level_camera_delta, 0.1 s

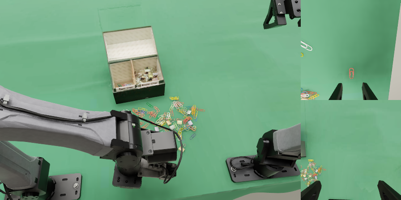R 340 325 461, -7 89 44, 99 2 11, 92. L -54 588 156, -4 100 0, -8 -1 -100, 33. Camera 622, 0 82 57, 100 0 0

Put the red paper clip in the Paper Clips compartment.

L510514501501501495499
